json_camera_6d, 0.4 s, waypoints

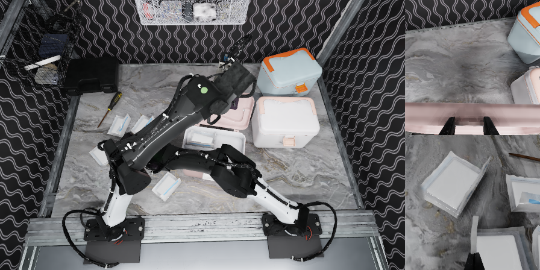R -289 68 916, -65 -1 76, 28 -93 23, 1. L 59 -135 748, 10 -31 94, 99 15 -6, 31. Camera 897, 1 -46 -89
{"right": {"position": [-0.289, 0.068, 0.916], "rotation": [-0.705, -0.360, -0.611, 0.281, -0.933, 0.225], "gripper": 0.001}, "left": {"position": [0.059, -0.135, 0.748], "rotation": [0.125, -0.937, -0.326, 0.987, 0.152, -0.058], "gripper": 0.031}}

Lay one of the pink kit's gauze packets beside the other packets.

{"right": {"position": [-0.291, 0.071, 0.928], "rotation": [-0.689, -0.398, -0.605, 0.310, -0.917, 0.250], "gripper": 0.039}, "left": {"position": [0.059, -0.135, 0.748], "rotation": [0.126, -0.937, -0.326, 0.987, 0.153, -0.058], "gripper": 0.027}}
